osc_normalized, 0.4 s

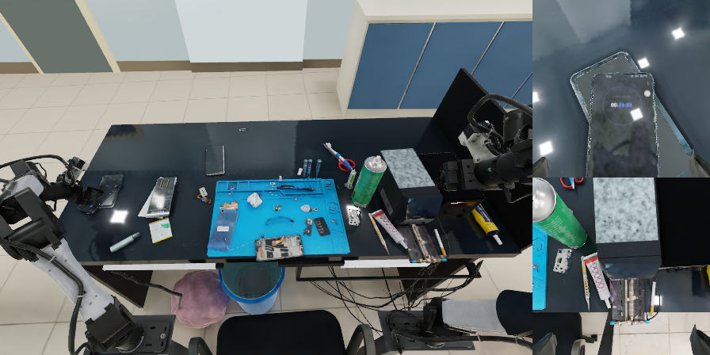R 275 -445 309, 49 -2 -87, 1 -100 2, 92. L 465 673 69, 65 -23 -73, -41 -91 -7, 92. Camera -126 17 821, 64 1 -77, -1 -100 -2

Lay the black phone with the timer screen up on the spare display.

[0.000, 0.000, 0.000, 0.000, 0.000, 0.000, -1.00, 0.054, 0.052, -0.105, -0.031, 0.044, -0.001, -1.00]
